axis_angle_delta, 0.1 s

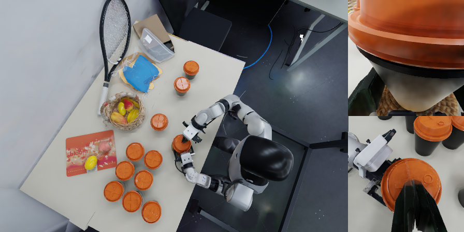R 271 15 120, 24 76 -60, 95 -31 -1, 0. L 279 21 41, 65 -74 -18, -75 -66 0, 69. Camera 277 126 955, 11 -24 -96, -91 -41 0

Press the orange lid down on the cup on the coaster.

right position: -0.1 -0.4 -1.5; rotation: 0.88 0.11 0.46 0.4
left position: 0.0 0.0 0.0; rotation: -0.72 -0.64 -0.28 0.1; gripper: 5.9
